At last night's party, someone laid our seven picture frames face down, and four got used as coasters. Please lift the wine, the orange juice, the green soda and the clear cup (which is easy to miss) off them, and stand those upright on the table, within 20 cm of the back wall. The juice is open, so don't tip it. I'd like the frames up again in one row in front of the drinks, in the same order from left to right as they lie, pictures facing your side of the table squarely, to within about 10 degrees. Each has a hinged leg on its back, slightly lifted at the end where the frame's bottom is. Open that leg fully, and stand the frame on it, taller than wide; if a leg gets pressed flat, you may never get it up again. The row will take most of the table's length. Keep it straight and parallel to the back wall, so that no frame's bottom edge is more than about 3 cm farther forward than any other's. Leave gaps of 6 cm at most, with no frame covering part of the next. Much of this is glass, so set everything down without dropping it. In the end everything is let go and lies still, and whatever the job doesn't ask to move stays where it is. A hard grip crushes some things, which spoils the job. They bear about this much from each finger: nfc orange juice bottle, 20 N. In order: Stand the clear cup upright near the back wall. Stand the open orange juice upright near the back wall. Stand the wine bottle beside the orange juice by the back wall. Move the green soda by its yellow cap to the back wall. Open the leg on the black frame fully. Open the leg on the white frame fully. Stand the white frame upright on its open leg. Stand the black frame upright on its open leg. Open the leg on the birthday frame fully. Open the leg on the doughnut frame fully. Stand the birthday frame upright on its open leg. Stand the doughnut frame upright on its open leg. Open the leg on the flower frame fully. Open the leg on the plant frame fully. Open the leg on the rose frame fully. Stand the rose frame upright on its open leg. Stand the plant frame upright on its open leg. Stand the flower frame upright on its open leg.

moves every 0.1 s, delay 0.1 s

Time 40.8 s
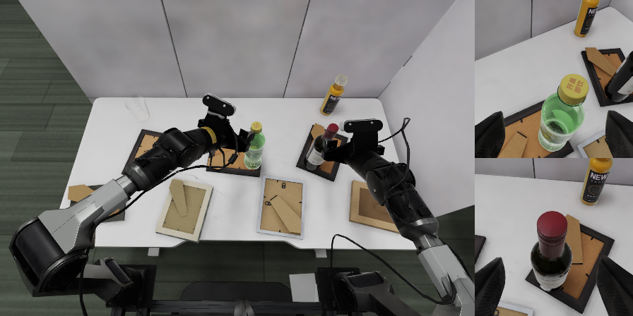C564 R568647339493566575600499510069 L502645342553564556578489438076

L505494493507507505500
L505494493508508505500
L505494493508507505500
L503495495506505503500
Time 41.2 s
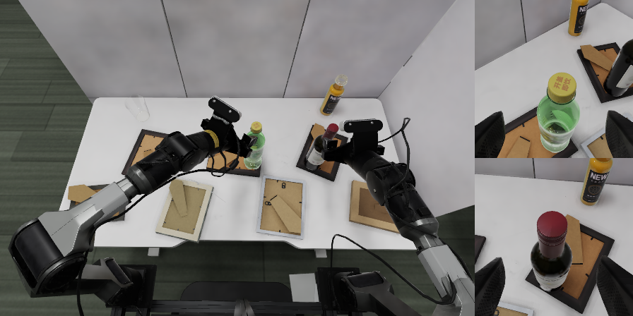C564 R568647339493566575600499510069 L504644340554562556573499431076

L501495497503503501500
L499495499
L499495499
L499495499
